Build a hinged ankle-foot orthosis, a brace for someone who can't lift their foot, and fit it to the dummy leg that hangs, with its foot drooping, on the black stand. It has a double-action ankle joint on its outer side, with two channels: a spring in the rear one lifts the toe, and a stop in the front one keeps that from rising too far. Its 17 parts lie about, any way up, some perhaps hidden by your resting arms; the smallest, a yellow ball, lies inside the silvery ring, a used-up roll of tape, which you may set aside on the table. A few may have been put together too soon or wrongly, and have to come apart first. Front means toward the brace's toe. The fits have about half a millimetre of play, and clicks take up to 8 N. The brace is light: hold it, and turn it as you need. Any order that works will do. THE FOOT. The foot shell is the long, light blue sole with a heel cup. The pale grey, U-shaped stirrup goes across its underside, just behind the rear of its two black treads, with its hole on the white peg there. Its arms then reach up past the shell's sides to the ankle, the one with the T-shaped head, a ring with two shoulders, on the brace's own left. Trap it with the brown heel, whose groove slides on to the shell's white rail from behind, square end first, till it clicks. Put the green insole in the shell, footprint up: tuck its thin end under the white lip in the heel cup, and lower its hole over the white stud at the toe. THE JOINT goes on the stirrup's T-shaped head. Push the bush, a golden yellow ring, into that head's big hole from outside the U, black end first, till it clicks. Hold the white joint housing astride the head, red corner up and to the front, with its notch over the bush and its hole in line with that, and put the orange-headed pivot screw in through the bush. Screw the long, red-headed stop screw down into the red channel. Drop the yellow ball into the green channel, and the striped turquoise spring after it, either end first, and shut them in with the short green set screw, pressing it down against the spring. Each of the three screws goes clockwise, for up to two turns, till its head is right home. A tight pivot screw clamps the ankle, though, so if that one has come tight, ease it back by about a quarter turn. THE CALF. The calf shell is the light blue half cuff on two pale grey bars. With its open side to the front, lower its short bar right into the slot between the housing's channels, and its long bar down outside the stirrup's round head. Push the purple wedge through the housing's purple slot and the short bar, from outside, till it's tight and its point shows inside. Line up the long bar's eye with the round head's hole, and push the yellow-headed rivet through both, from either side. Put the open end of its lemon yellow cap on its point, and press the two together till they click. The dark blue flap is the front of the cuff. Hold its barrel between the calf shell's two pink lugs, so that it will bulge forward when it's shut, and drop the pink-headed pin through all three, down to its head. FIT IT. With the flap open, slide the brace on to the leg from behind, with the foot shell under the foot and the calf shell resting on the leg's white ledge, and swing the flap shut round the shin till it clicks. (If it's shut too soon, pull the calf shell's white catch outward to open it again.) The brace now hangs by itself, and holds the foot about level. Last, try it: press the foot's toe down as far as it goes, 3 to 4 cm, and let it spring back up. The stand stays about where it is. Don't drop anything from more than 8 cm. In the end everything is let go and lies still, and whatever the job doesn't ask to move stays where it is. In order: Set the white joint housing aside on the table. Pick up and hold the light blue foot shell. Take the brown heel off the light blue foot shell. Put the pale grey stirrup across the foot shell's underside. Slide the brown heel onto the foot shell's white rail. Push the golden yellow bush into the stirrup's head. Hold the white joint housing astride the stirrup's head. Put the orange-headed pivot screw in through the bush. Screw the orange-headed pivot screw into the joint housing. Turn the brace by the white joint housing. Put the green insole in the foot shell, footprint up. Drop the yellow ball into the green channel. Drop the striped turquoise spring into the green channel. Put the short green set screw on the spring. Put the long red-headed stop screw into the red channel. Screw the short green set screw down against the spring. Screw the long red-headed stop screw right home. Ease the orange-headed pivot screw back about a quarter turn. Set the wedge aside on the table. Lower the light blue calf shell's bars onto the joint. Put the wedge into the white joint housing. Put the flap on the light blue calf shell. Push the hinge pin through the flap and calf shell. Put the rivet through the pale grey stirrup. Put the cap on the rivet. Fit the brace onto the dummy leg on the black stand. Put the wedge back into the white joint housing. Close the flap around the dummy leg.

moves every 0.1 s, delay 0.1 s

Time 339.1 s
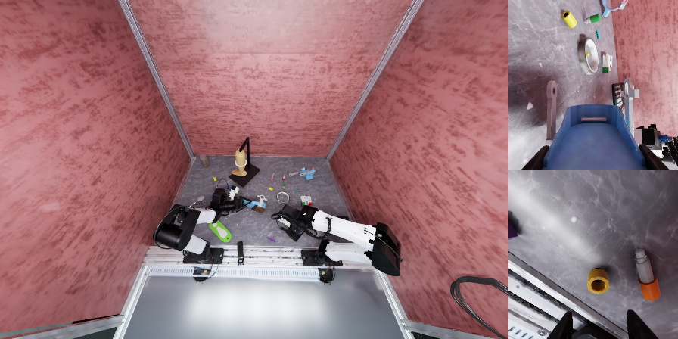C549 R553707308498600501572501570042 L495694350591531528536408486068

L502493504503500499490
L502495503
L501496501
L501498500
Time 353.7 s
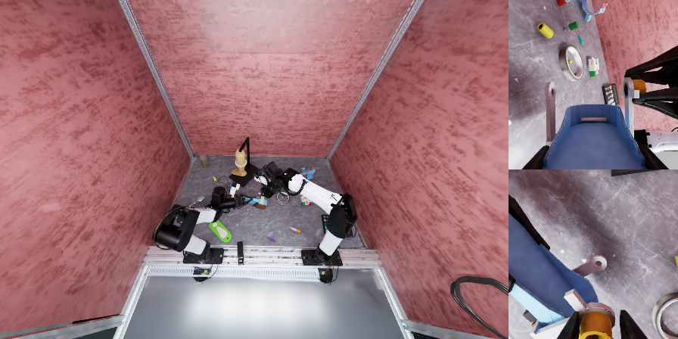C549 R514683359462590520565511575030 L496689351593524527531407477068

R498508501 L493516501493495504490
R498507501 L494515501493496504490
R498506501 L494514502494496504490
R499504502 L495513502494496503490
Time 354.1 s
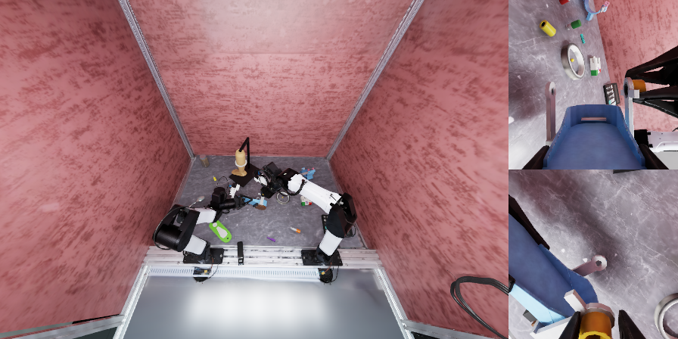C549 R514684359462591518565512575029 L496690351593526528532407479068

R500501502 L496510502496497503490
R503491500 L497508502496497502490
R506482498 L497507501497498502490
R509474496 L497506501497498502490
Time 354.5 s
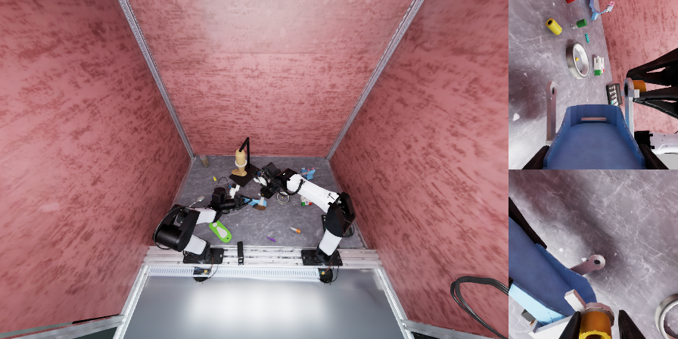C549 R514686359463591518566512575029 L496691351592527528533408481068

R510466495 L498505501498498501490
R508467496 L498503501
R506471496502499503500 L499501502
R505476497502499503500
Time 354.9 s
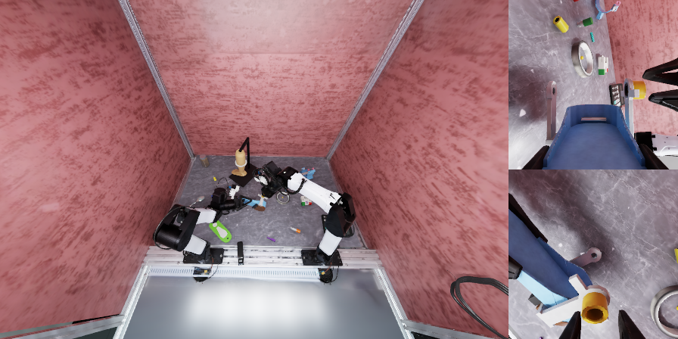C549 R516682358465592518566511574029 L495693351591529528535408484068

R503479497502499503500 L500498502
R502479498502499503500 L500497502
R502479498502499504500 L500497501
R501481499502500504500 L500497501
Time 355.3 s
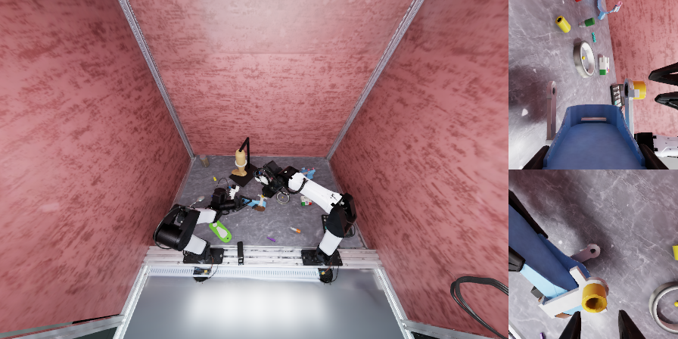C549 R517680358465592518566510575029 L495693351591530529535408484068

R500487498501500503500 L500497501
R498495498 L500497501
R498501498 L500497501
R498503498 L501498500
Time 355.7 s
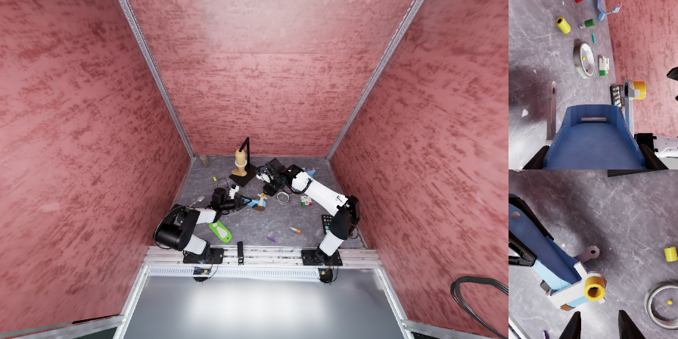C549 R517676358463591520566510575029 L495693351591529529535408484068

R499503499
R499503500
R499503500
R499503500
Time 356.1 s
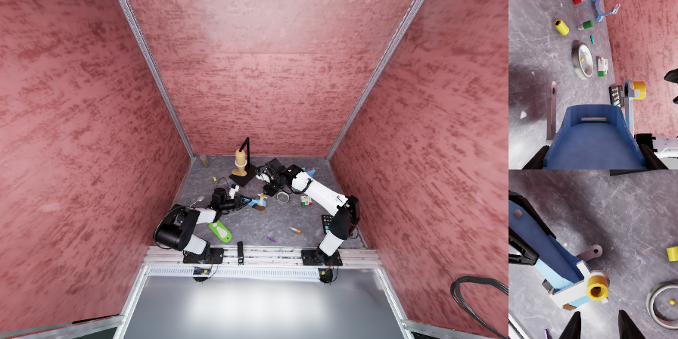C549 R517676357462591519565511575029 L495693351591529529534408483068

R499503500
R499503500
R499503500
R500503501
R500503501
R500503501
R499503500
R500502500
R500502501
R500502501
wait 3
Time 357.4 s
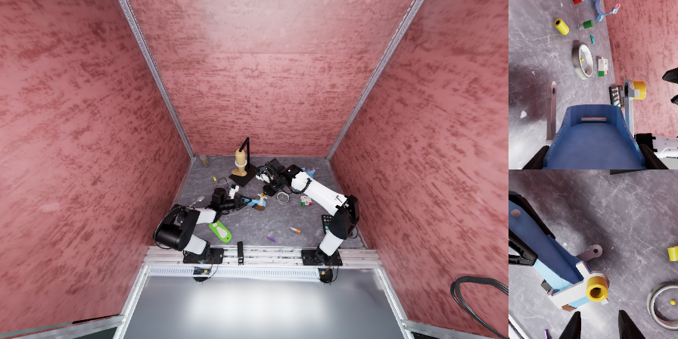C549 R517677358463591519565511575029 L495693351591529529534408484068

hold
R515497500
R530494500
R543493500
R549488498501501500500
R539486494
R537495494500502499540
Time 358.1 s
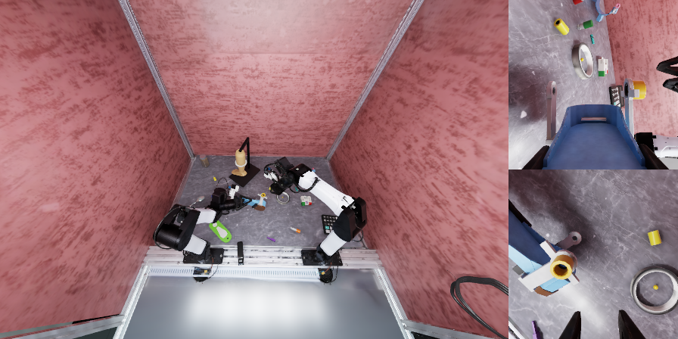C549 R530676360464591521569511571029 L495693351591529529534408484068

R538505497498505498540
R538510498497507497535
R538512502497511497514
R537513503497513497507
